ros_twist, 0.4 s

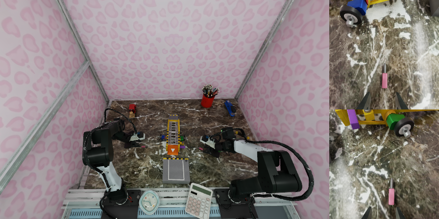R 254 -191 38, 24 61 -76, 92 -39 -3, 32. L 297 238 47, 2 -64 -77, -100 -1 -1, 32. Camera -122 59 876, 65 1 -76, -1 -100 -2

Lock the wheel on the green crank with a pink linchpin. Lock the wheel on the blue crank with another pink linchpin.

right_twist: {linear: {x: 0.010, y: 0.008, z: -0.030}, angular: {x: -0.01, y: -0.02, z: 0.00}}
right_gripper: {position: 0.031}
left_twist: {linear: {x: 0.003, y: -0.007, z: -0.033}, angular: {x: 0.00, y: 0.00, z: -0.01}}
left_gripper: {position: 0.031}
